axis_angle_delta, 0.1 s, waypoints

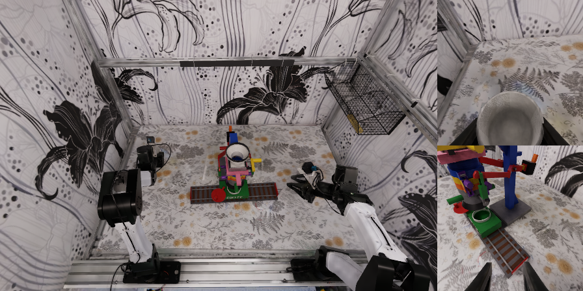R 274 -226 186, 55 72 -43, 79 -61 -1, 36. L 491 375 97, 86 15 -48, 9 -99 -15, 59. Camera -129 58 897, 64 0 -77, -1 -100 -1

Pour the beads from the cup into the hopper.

right position: 0.0 0.0 0.0; rotation: 0.53 -0.61 0.59 0.8; gripper: 3.6
left position: -0.3 1.5 0.6; rotation: -0.27 -0.96 0.10 10.4; gripper: 1.9
